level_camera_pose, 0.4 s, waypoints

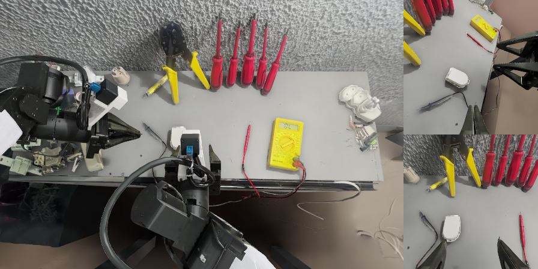R -30 507 87, 0 54 84, 100 -1 1, 60. L -160 496 122, 84 54 0, 28 -43 -86, 0. Camera 622, -3 97 23, 100 3 0
R492627272500554584600499501060 L460624281584554500528457414000

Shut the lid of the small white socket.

done
